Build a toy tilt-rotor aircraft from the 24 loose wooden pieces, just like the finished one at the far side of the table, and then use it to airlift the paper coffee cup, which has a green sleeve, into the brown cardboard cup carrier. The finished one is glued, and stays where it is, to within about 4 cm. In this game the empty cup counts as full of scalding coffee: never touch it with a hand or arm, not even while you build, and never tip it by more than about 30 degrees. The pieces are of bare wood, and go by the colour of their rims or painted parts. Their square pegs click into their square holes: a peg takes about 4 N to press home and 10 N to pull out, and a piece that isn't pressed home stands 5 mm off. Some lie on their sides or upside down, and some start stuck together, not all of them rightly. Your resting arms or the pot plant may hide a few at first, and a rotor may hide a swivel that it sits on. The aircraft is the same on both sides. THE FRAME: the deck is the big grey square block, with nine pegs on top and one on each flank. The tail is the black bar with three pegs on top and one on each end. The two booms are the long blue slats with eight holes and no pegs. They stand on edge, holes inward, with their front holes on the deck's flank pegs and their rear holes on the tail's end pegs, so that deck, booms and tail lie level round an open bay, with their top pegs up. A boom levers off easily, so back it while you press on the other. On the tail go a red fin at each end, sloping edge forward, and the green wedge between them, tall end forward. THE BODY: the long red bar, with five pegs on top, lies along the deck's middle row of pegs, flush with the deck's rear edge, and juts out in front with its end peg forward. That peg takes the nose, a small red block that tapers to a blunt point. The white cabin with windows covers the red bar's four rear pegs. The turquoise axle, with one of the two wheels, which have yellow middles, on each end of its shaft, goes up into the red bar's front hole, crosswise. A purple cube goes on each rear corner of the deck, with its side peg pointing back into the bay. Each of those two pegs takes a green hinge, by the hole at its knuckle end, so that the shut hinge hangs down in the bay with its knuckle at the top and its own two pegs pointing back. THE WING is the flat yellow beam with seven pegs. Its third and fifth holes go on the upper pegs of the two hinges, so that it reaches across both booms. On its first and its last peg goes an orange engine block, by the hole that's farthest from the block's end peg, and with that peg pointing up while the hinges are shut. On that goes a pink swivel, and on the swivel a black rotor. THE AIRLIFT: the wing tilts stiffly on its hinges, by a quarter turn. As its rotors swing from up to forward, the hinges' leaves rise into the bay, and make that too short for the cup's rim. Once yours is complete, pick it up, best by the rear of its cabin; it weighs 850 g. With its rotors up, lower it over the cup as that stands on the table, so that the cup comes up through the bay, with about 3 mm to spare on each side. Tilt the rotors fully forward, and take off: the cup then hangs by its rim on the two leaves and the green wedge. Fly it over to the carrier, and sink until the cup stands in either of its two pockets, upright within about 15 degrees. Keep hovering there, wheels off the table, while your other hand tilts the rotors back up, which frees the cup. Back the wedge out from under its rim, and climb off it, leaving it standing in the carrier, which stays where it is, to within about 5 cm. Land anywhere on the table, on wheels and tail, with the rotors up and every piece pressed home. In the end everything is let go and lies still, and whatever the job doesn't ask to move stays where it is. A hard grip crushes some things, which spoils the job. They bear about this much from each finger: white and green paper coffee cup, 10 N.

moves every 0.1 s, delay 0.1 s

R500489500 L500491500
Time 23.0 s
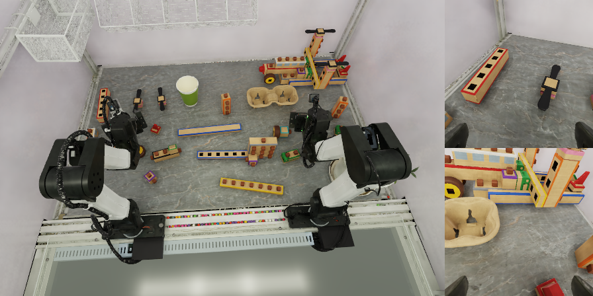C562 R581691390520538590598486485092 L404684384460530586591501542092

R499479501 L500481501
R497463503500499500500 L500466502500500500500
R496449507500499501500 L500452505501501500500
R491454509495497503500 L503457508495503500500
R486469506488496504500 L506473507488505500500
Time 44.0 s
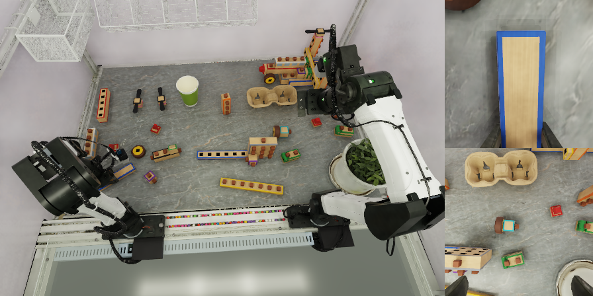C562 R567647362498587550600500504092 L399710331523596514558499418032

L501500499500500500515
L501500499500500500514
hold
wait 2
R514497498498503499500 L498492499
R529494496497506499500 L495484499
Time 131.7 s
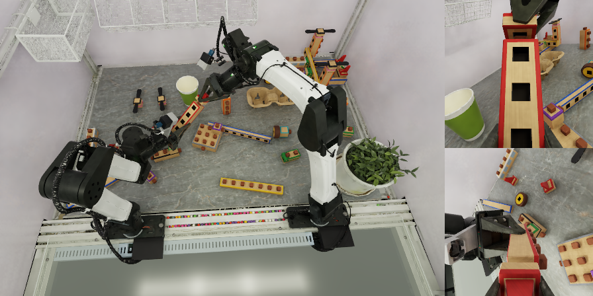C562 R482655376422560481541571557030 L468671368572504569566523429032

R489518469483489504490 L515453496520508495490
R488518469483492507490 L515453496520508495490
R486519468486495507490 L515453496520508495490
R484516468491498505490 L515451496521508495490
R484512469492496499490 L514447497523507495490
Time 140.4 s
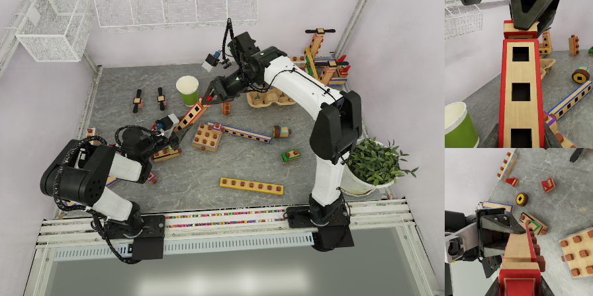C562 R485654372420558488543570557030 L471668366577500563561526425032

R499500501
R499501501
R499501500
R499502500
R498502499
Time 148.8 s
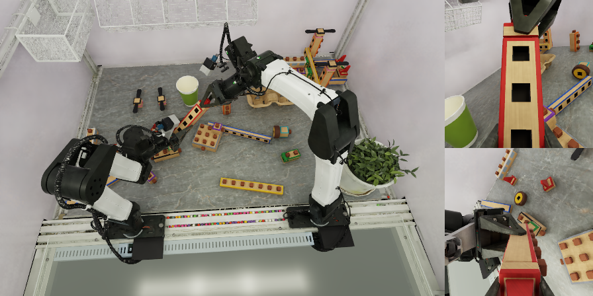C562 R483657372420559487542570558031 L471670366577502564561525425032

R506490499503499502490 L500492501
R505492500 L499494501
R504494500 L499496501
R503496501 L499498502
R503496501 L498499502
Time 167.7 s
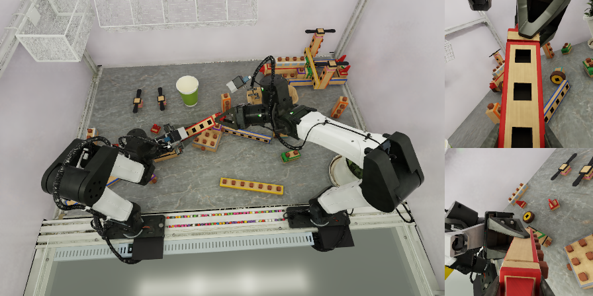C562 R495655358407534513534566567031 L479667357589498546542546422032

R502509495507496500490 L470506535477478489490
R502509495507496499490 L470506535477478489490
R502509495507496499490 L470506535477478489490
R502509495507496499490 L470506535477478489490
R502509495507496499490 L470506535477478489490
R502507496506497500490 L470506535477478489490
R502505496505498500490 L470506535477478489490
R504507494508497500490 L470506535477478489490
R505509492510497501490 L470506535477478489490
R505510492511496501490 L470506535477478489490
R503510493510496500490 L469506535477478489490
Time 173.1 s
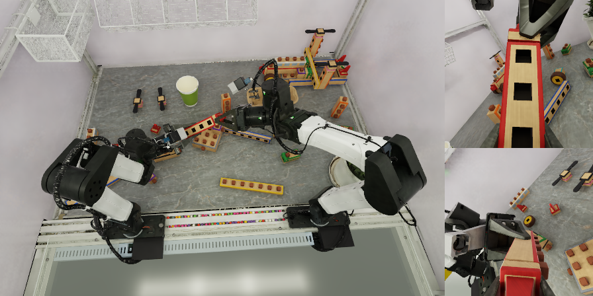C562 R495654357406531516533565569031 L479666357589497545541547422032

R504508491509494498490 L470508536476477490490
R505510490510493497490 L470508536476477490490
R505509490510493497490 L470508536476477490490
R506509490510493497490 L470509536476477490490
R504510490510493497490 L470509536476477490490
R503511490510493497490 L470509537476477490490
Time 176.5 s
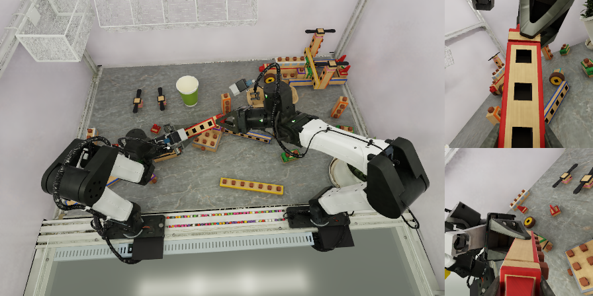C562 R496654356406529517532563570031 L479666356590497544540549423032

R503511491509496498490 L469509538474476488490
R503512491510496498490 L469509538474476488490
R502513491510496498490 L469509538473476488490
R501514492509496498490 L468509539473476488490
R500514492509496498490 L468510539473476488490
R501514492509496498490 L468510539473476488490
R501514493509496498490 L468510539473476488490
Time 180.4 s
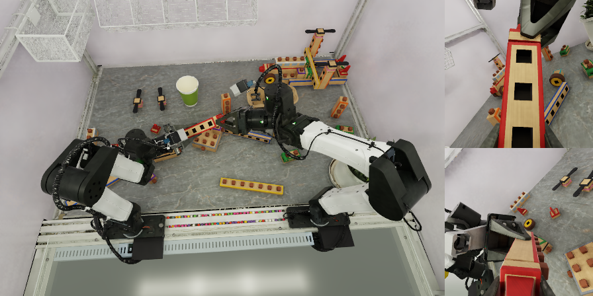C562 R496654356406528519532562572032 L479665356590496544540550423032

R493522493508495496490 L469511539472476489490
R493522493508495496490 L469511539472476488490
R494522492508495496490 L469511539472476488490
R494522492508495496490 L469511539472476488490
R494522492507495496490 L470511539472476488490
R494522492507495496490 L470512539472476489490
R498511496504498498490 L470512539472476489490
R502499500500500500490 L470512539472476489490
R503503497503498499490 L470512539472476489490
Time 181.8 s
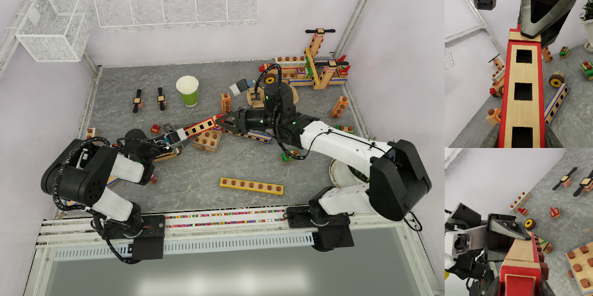C562 R496653356406528519533562571032 L479665356590496543540549423032

R505512490509494496490 L469513540473475490490
R503513490509494497490 L468513540473475490490
R502514490509493497490 L468513540473475490490
R500515490509493497490 L468513540473475490490
R499515490509493497490 L468513540473475490490
R499515490509494497490 L468512540473475490490
R499515490509494497490 L468513540473475490490
R500515491509494497490 L468513540473475490490
R501515492509494497490 L468513540473475490490
R501515492509494497490 L468513540473475490490
R500515492509494497490 L468513540473475490490
R500515491509494497490 L468513540473475490490
R500515491509494497490 L468513540473475490490
R501511493507496497490 L468513540473475490490
R502507495505497498490 L468513540473475490490
R502510494506497497490 L468513540473475490490
R502512492508496496490 L468513540473475490490
R502514489509494496490 L468513540473475490490
R502515491509495496490 L468513540473475490490
R501516491509495496490 L468513540473475490490
R501516490509495496490 L468513540473475490490
R501515491509495496490 L468513540473475490490
R501516492509495496490 L468513540473475490490
R501516492509495496490 L468513540473475490490
R502516492509495496490 L468513540473475490490
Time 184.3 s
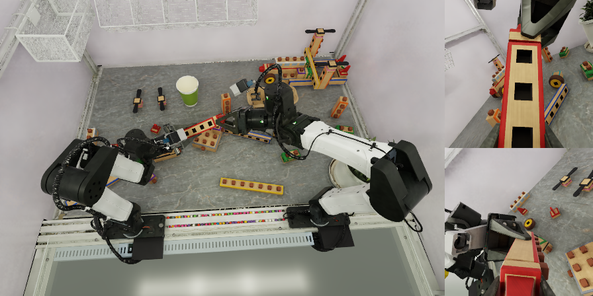C562 R496653355406528519533562572032 L480665356590495543540549423032

R502516492509495496490 L468513540473475490490
R501516492509495496490 L468513540473475490490
R501516491509495496490 L468513540473475490490
R501511494507496499490 L468513540473475490490
R501507496505498501490 L468513540473475490490
R501510494507497502490 L468513540473475490490
R501512491509495502490 L468513540473475490490
R501514490511494502490 L468513540473475490490
R499514490510494501490 L468512540472475489490
R498514489509494500490 L468512540472475489490
R498514490509494499490 L468512540472475489490
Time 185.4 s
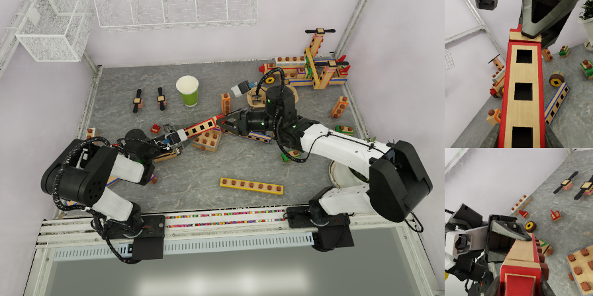C562 R496654355405524520531562572032 L480665356590496543539550423033

R498514490509494498490 L468512540472475489490
R499514491508494498490 L468512540472475489490
R499514492508494498490 L468512540471475489490
R499514492508494498490 L468512540472475489490
R499514491508494498490 L468512540472475489490
R499514491508494498490 L468512540472475489490
R499514491508494498490 L468512540472475489490
R502513492509494498490 L468512540472475489490
R504511492509494498490 L468512540472475489490
R501512491509493498490 L468512540472475489490
R499513490509493498490 L468512540472475489490
R498514490509493498490 L468512540472475489490
R497514490509493498490 L468512540472475489490
R497515490509493498490 L468512540472475489490
R497515491509493498490 L468512540472475489490
R497516492509493498490 L468512540472475489490
R496516492509493498490 L468512540472475489490
R496516492509493498490 L468512540472475489490
R496517492509494498490 L468512540472475489490
R495517492509494498490 L468512540472475489490
R495517492509494498490 L468512540472475489490
R495517492509494498490 L468512540472475489490
R494517492509494498490 L468512540472475489490
R494518492509494498490 L468512540472475489490
R494518493509494498490 L468512540472475489490
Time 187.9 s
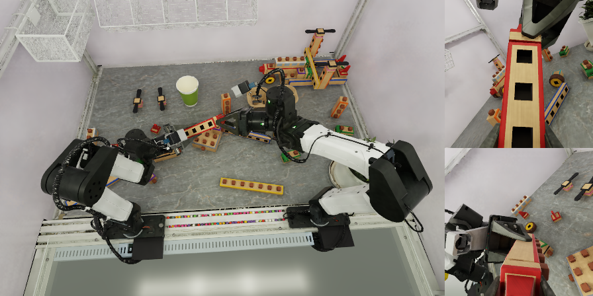C562 R496654355405524520531561573032 L479665356590496543539550423033

R493518492509494498490 L468512540472475489490
R493519492509494498490 L469512540472475489490
R493519492509494498490 L469512539472475489490
R492519492509494498490 L469512539472475489490
R492520492509494498490 L469512539472475489490
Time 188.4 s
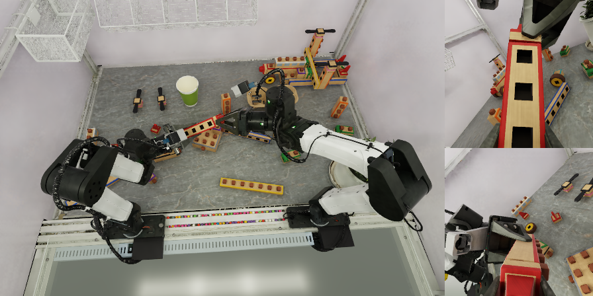C562 R495654356405523520530561573032 L479665356590496544540550423033

R492520491508494498490 L470512539472476489490
R492520491508494497490 L470512539472476489490
R493520491508494497490 L470512538472476489490
R493520491508494497490 L470512538472476488490
R493520490508494497490 L470512538472476488490
R493520490508494497490 L471512538472476489490
R493520490508494497490 L471512538472476489490
R493520490508494497490 L471512538472476489490
R493520490508494497490 L471512538472476489490
R497509495504497498490 L471512538472476489490
R502498500500500500490 L471512538472476489490
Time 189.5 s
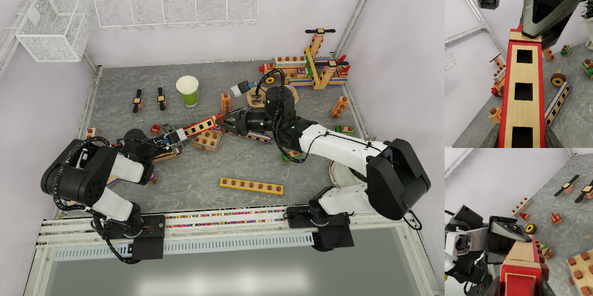C562 R495654356405523520530561573032 L479665356590496544540550424033

R502503497503497499490 L471512538472476489490
R502507495505495498490 L471512538472476489490
R501509491508493498490 L470512538473476490490
R502512489510491497490 L470512538473476490490
R502512489510491497490 L470512538473476490490
R502512489510491497490 L470512539473476490490
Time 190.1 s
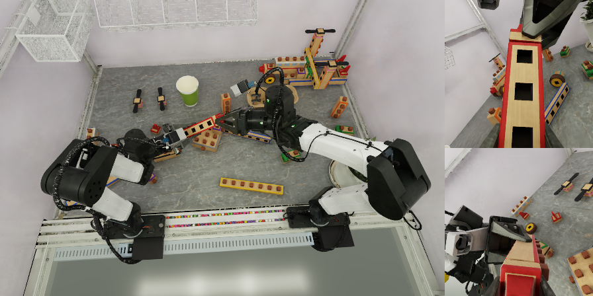C562 R495654356405524520530562572032 L479665356590496544540549423033

R503511489510491497490 L470512538473476490490
R502512489510491497490 L470512539473476490490
R500513489510491497490 L470512539473476490490
R499514489510491497490 L470512539473476490490
R498514489510491497490 L470512539473476490490
R498514489510491497490 L470512539473476490490
R498514489509491497490 L470512539473476490490
R498514489509491497490 L470512539473476490490
R498514489509491497490 L470512539473476490490
R498514489509491497490 L470512539473476490490
R498514489509491497490 L470512539473476490490
R498514489509491497490 L470512539473476490490
R498514489509491497490 L470512539473476490490
R499510493507494498490 L470512539473476490490
R501506497504496498490 L470512539473476490490
R501508495505495498490 L470512539473476490490
R501511493507493497490 L470512539473476490490
R502512492508493497490 L470513539474476490490
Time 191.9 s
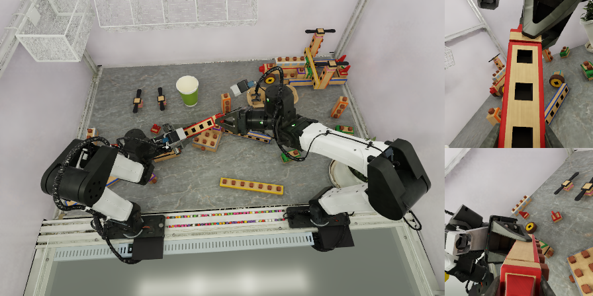C562 R495653356405524519531562572032 L479665356590496544540548422033

R500513492508493497490 L470512539474476490490
R499514492508493497490 L470512539474476490490
R499514492508493497490 L470512539474476490490
R499514492508493497490 L470512539474476490490
R499514492508493497490 L470512539474476490490
R499514492508493497490 L470512539474475490490
R499514492508493497490 L470512539474476490490
R499514492508493497490 L470512539474476490490
R499514492508493497490 L470512539474476490490
R499514492508493497490 L470512539474476490490
R500510494506495498490 L470512539474476490490
R501506496504497500490 L470512539474476490490
R501509494506496499490 L470512539474476490490
R502511493507495499490 L470512539474476490490
R502513492508494499490 L470512539474475490490
R501514492508494499490 L470512539474476490490
R500514491508494499490 L470512539474476490490
R500514491508494499490 L470512539474476490490
R500514492508494499490 L470512539474476490490
R500514492508494499490 L470512539474476490490
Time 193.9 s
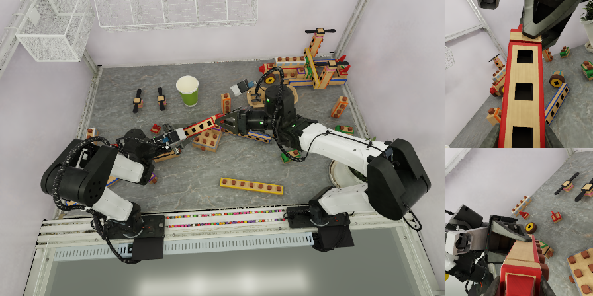C562 R495654356405524520530562573032 L479665356590496544540549422033

R500514492508494499490 L470512539474476490490
R500514492508494499490 L470512539474476490490
R500514492508494499490 L470512539474476490490
R500514492507494499490 L470512539474476490490
R500514492507494498490 L470512539474476490490
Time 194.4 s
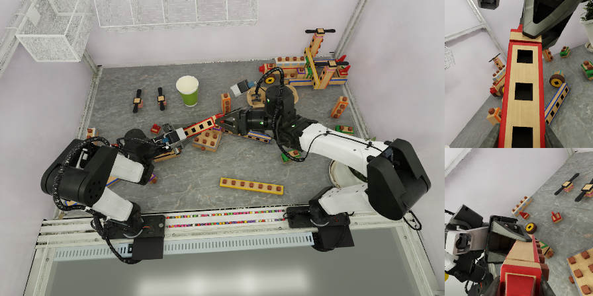C562 R495654356405523520530562573032 L479665356590496544540549422033

R502513492508494499490 L470512539474476490490
R504512492508494499490 L470512539474476490490
R503513491508494499490 L470512539474476490490
R501514491508494499490 L470512539473476490490
R500515491508494499490 L470512539473476490490
R499515492508494499490 L470512539473476490490
R498515492508494499490 L470512539473476490490
R498516492508494499490 L470512539473476490490
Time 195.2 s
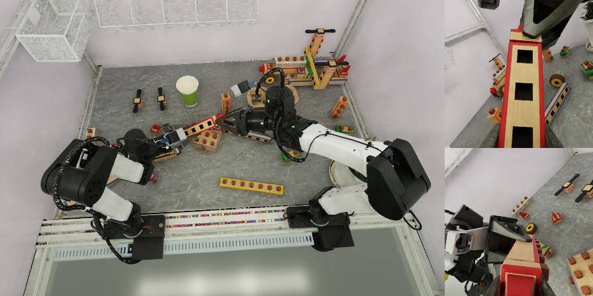C562 R495654356405523520530561573032 L479665356590496544540549423033

R497516492508494499490 L470512539473476490490
R497516492508494498490 L470512539473476490490
R496516492508494498490 L470512539473476489490
R496517493508494498490 L470512539473476489490
R497517493507495498490 L470512539473476489490
R497517494507495498490 L470512539473476490490
R496517494508495498490 L470512539473476489490
R496518494507495498490 L470512539473476490490
R495518494507495498490 L470512539473476490490
R495518494507495498490 L470512539473476489490
R495518494507495498490 L470512538473476489490
R494519494507495498490 L471512538473476490490
R494519494507495498490 L471512538473476490490
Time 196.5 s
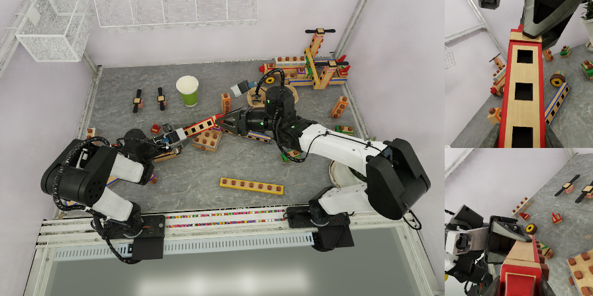C562 R495654356405522520530561573032 L479665356590496544540549423033

R493520494507495498490 L471512538473476489490
R493520494507495498490 L471512538473476489490
R493520493507495498490 L471512538473476489490
R493520493507495498490 L471512537473476489490
R494520493507495498490 L472512537473476489490
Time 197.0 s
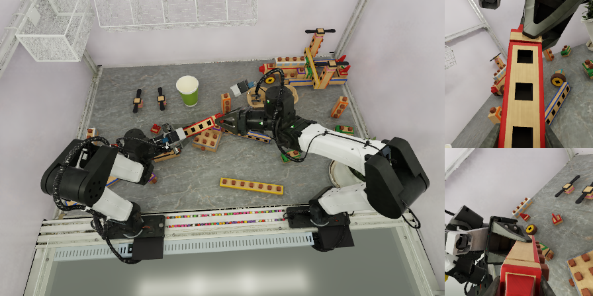C562 R495654356404522520529561573032 L479665356589496545541549423033

R494520493507495497490 L472512537473476489490
R494520492507495497490 L472512537473476489490
R494520492507495497490 L472512537473476489490
R494520492507495497490 L472512537473476489490
R494520492507495497490 L472512537473476489490
R494520492507495497490 L472512537473476489490
R498509496504497499490 L472512537473476489490
R502498500500500500490 L472512537473476489490
R502502497502497498490 L472512537473476489490
R502506494504495497490 L472512537474476490490
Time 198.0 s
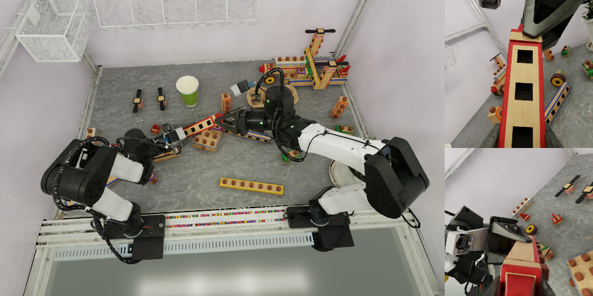C562 R495654357405523520530562572032 L479665356589496545541547422033

R502509491506493497490 L472512537475476491490
R502512489508492497490 L472512537476476491490
R502512489508492497490 L472512537476476491490
R503511489508492497490 L472512538476476491490
R504511489508492497490 L471512538476476491490
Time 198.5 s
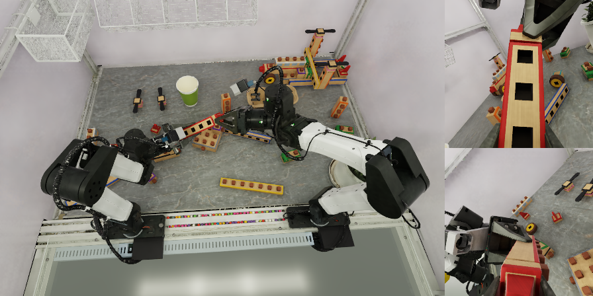C562 R495653356405524519530562572032 L479665356590496544541547422033

R502512489508492497490 L471512538476476491490
R500513489508492497490 L471512538476476491490
R499513489508492497490 L471512538476476491490
R498514490508492497490 L471512538476476491490
R498514490508492497490 L471512538476476491490
R498514490507492497490 L471512538476476491490
R498514490508492498490 L471512538476476491490
R498514490507492498490 L471512538476476491490
R498514490507492497490 L471512538476476491490
R498514489507492497490 L471512538476476491490
R498514490507492498490 L471512538476476491490
R498514490507492498490 L471512538476476491490
R500510493505494498490 L471512538476476491490
R501506496504497499490 L471512538476476491490
R501509494505495499490 L471512538476476491490
R502512492506494498490 L471512538476476491490
R502513491507493498490 L471512538476476491490
R501514491507493498490 L471512538476476491490
R500515491507493498490 L471512538476476491490
R500514491507493498490 L471512538476476491490
R500514491507493498490 L471512538476476491490
R500514491507493498490 L471512538476476491490
R500514491507493498490 L471512538476476491490
R500515491507493498490 L471512538476476491490
R500515491507493498490 L471512538476476491490
R500514491507493498490 L471512538476476491490
R500514491507493498490 L471512538476476491490
R500511493505495499490 L471512538476476491490
R501507496504497499490 L471512538476476491490
R501510494505496499490 L471512538476476491490
R502512492506494499490 L471512538476476491490
R502514491507494499490 L471512538476476491490
R501515491507494499490 L471512538476476491490
R499516491507493499490 L471512538476476491490
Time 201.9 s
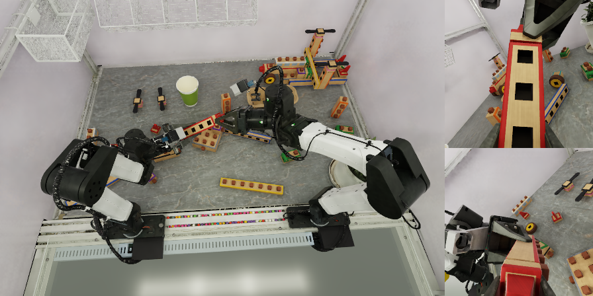C562 R495654356405524519530562573032 L479665356590496544541547422033

R499516491507493498490 L471512538475476491490
R500515491507494498490 L471512538475476491490
R500515491507494498490 L471512538475476491490
R500515491507494498490 L471512538475476491490
R500515491507494498490 L471512538475476491490
R500516491507494498490 L471512538475476491490
R500515491507494498490 L471512538475476491490
R500515491507494498490 L471512538475476491490
R501515491507494498490 L471512538475476491490
R503514491507493499490 L471512538475476491490
R502515491507493499490 L471512538475476491490
R500516490507493498490 L471512538475476491490
R499516491507493498490 L471512538475476491490
R498517491507493498490 L471512538475476491490
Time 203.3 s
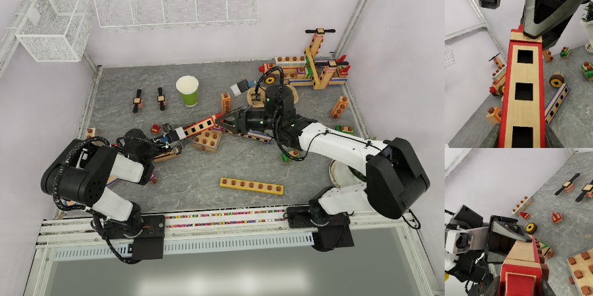C562 R495654356405523519530562573032 L479665356590496544541547422033

R497517491507493498490 L471512538475476491490
R497518491507494498490 L471512538475476491490
R496518491507494498490 L471512538475476491490
R496518492507494498490 L471512538475476491490
R497519493507494498490 L471512538475476491490
R497519493507494498490 L471512538475476491490
R496519493507494498490 L471512538475476491490
R496519493507494498490 L471512538475476491490
R495519493507494498490 L471512538475476491490
R495520493507494498490 L471512538475476491490
R495520493507494498490 L471512538475476491490
R495520493507494498490 L471512538475476491490
R494521493507494498490 L471512537475476491490
R494521492507494498490 L472512537475476491490
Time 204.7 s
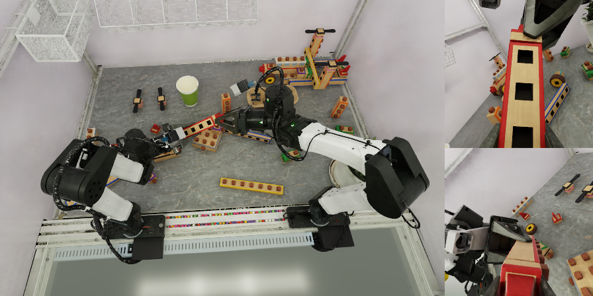C562 R495654357405523519529561573032 L478665357589496545541547422033

R494521492506494498490 L472512537475476491490
R493521492506494498490 L472512537475476491490
R493522492506494498490 L472512537475476490490
R492522492506495498490 L472512537475476490490
R493522491506494498490 L473512536475477490490
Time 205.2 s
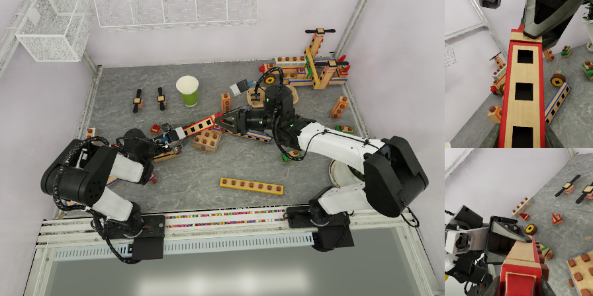C562 R495654357404522519529561573032 L478665357589496545541547422033

R493522491506494497490 L473512536475477490490
R493522491506494497490 L473512536475477490490
R493522491506495497490 L473512536475477490490
R493522491506494497490 L473512536475477490490
R493522491506494497490 L473512536475477490490
R493522491506494497490 L473512536475477490490
R493522491506494497490 L473512536475477490490
R499509495503497498490 L473512536475477490490
R505496500500500500490 L473512536475477490490
R508495499 L473512536475477490490
R509494498 L473512536476477491490
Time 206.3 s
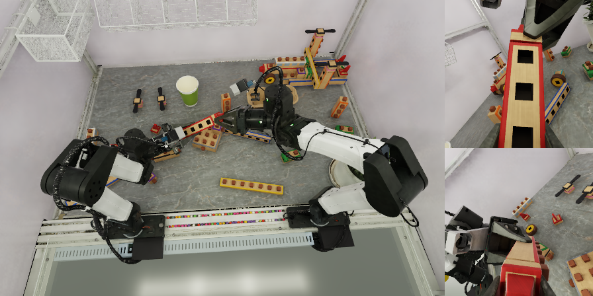C562 R495653357405524519530562572032 L479665356589495544541546421033

R510494498 L472513537476476492490
R512492499503498501490 L471513538477476492490
R510493499504498501490 L470513538477476493490
R509493499504498502490 L469514539478475493490
R508494499504498502490 L468515539478475493490
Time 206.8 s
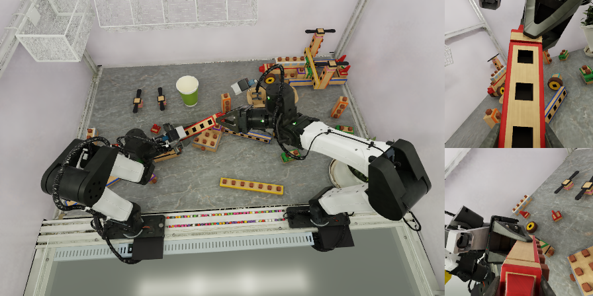C562 R496653356405525519531563571032 L480665356590495544541544420033

R508494499504498502490 L468515539478475493490
R508494499505498502490 L468515539478475493490
R508494499505498502490 L467515539478475493490
R508494500505498502490 L467515539478475493490
R508494500505498502490 L467515539478475493490
R505492499506497503490 L473515533478479494490
R502489499507497503490 L478515528478482495490
R501487499507497504490 L481515525478484495490
R501487499507497504490 L481515525478484495490
R499486499508496504490 L484516522478486495490
R498485499509496505490 L486516520478487496490
R497484499509496505490 L488516518478488496490
R496483499510496505490 L490516516478490496490
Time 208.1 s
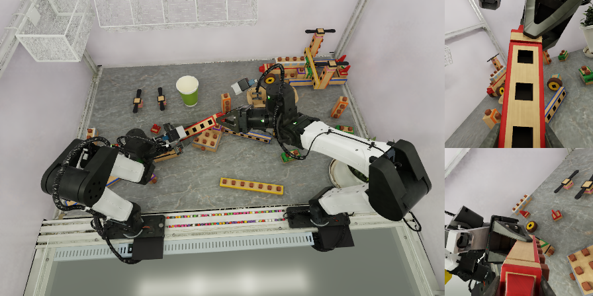C562 R496653356405525519531564571032 L480664356590495544541544420033

R495482498510496506490 L492516513478491496490
R494481498511496506490 L493516511478493497490
R493481498511495506490 L494516511478493497490
R494481499511496506490 L494516511478493497490
R494481499511496506490 L494517511478493497490
R494481499511496506490 L493517511479493497490
R494481499511496506490 L493517511479493497490
R495481500511496506490 L493517511479493497490
R494481500511496506490 L493517511479493497490
R494481499511496506490 L493517511479493497490
R494481499511496506490 L493517511479493497490
R494481500511496506490 L493517511479493497490
R494481500511496506490 L493517511479493497490
R494481499511496506490 L493517511479493497490
R494481499511496506490 L493517511479493497490
R494480501511496506490 L495517509479494497490
R493480502511496506490 L497517506479495497490
R492479503511496506490 L499518504479496497490
R491478503512496506490 L500518502479497498490
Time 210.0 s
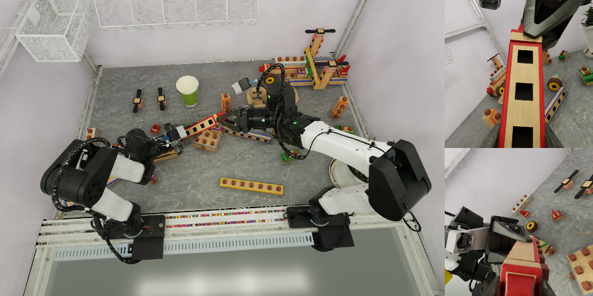C562 R496652356405525518531564570032 L480664356590495544542543420033

R491479504512497506490 L499518502479498498490
R490479504513497507490 L499519502480498498490
R490479504513497507490 L498519502480498498490
R490479503513497507490 L499519502480498498490
R490479503513497507490 L499519502480498498490
R490479504513497507490 L499519502480498498490
R491479504513497507490 L498518502480498498490
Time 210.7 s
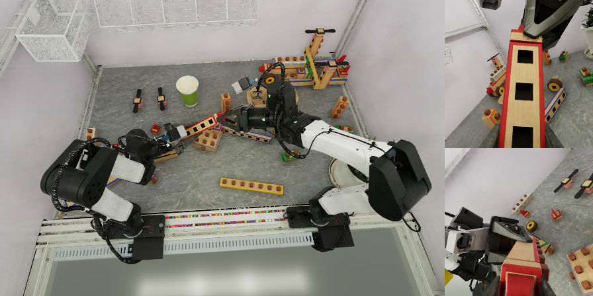C562 R496653357405526518531565570032 L480665356589495545543542420033

R491479503513497507490 L498518502481498499490
R492477503513497507490 L499516502482499499490
R493476503514497507490 L499514503483499499490
R493475502515497507490 L499513503484499499490
R493474502516497507490 L500513502485499499490
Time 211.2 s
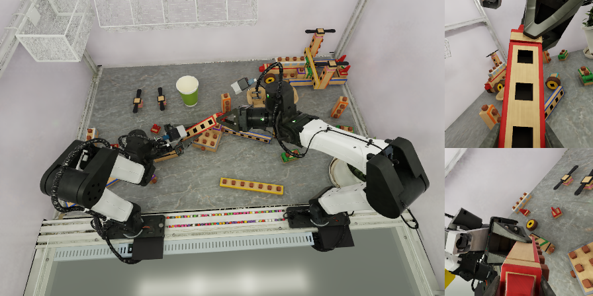C562 R496654357405527517531567567032 L480666356589497545543538418033

R493474502516497507490 L500512502486499499490
R493473504517497507490 L499513500487499499490
R494472506518497506490 L497513498487499499490
R494472506518497506490 L498513498488499499490
R494471506519498507490 L498512498489499499490
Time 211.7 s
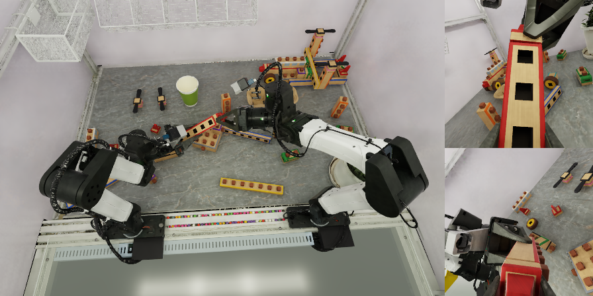C562 R496654357405527517531569566032 L480666356589498546543536417033

R494471506520498507490 L499512498489500499490
R495471506520498507490 L499511499490499499490
R495470506520498507490 L499511499490500499490
R495470506520498507490 L499511499490500499490
R495470506520498507490 L499511499490500500490
R495471506520498507490 L499510499490500500490
R495471506520498507490 L500510499491500499490
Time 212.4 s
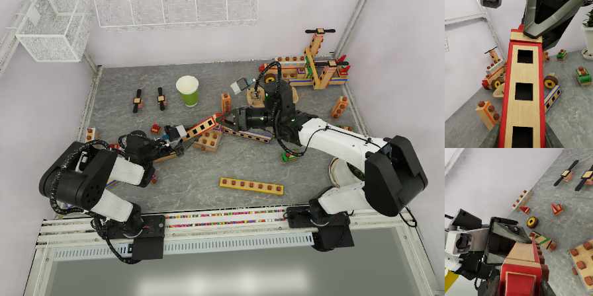C562 R496654357405527516531568566032 L480667355589498546544535417033

R495471506519499507490 L500509499491500499490
R496472506518499507490 L500509499491500499490
R496473506517499507490 L500509499491501499490
R496473505516499507490 L500509499491501499490
R496474505515500507490 L500509498491501499490
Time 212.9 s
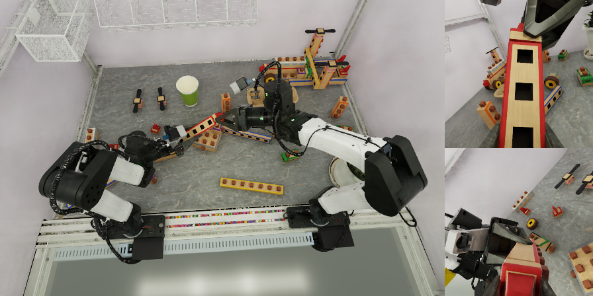C562 R495654357405527516530566569033 L480666355588497547545535418033

R497475505514500507490 L500509498491501499490
R497475505513500507490 L500509498491501499490
R497476505512500507490 L500509498491501499490
R497476505512500507490 L500509498491501499490
R496475506514499507524 L498512498489500499490
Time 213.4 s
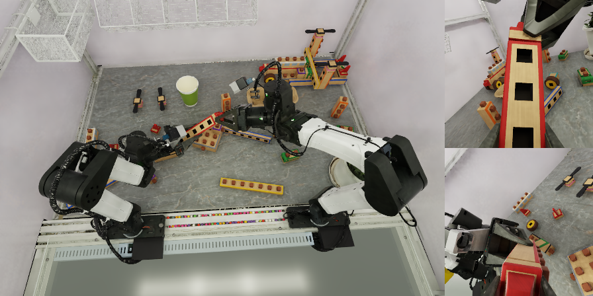C562 R495653357405526516530565570033 L480666355588497547545535418033

R494473506516498507524 L497514498486498498490
R495474506514498507519 L497513498488498499490
R500497505494502502500 L499490502511499501469
R505530509476507495500 L503460507531501500469
R506551514465510490500 L505448509541503500469
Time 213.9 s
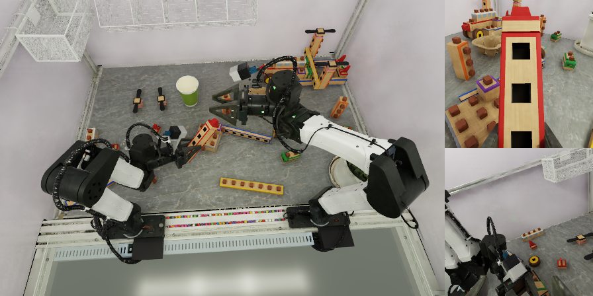C562 R492631355400501509509525596055 L477685353586521547550487415032

R506557516461512489500 L505443509544504500490
R506558517459513489500 L506441509547504500490
R506557517459512489500 L506441509546504500490
R506556515460511489500 L505444509545504500490
R505550511463509490500 L504449507542504500490
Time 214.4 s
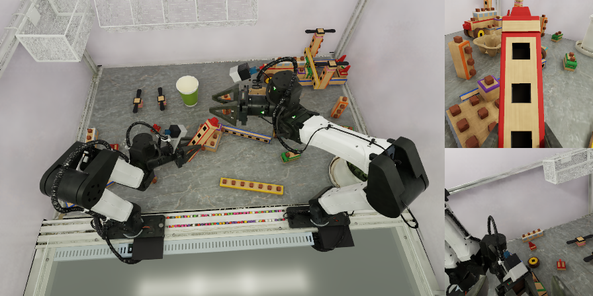C562 R492638357401507513514534593055 L478681354586516548549495413032

R505538507469508492500 L503457504537503500490
R505525503475506495500 L502465502532502501490
R504517501480504497500 L501470502528501501490
R503512499484502498500 L501474502524501500490
R502507498488501499500 L501478501519501500490
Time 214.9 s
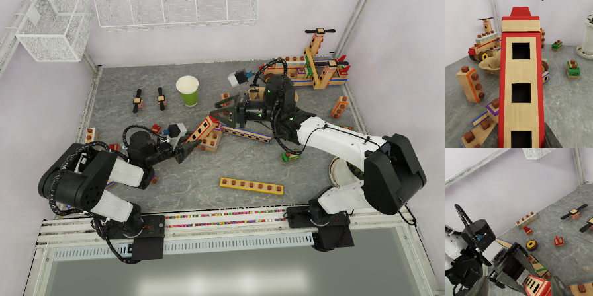C562 R493645359403515517522549585055 L479675355587509548547510412032

R501503498492500500500 L500483501515500500490
R500500498496499501500 L500488501510500500490
R500497499 L500491501507500499490
R499496499 L500494501504499499490
R499497498 L500497501
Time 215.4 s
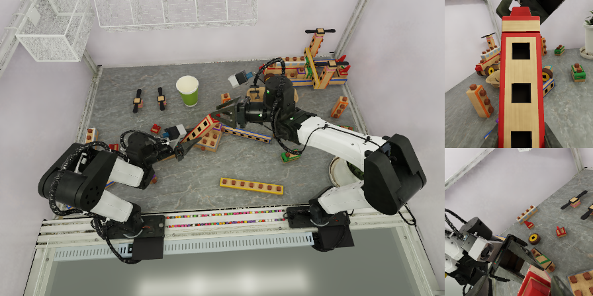C562 R493646359403518517524556580055 L479671355588503548546523414032

R499497498
R499497498 L500503501
R499497499 L500503500
R499497500 L500503500
R499497500 L500503500
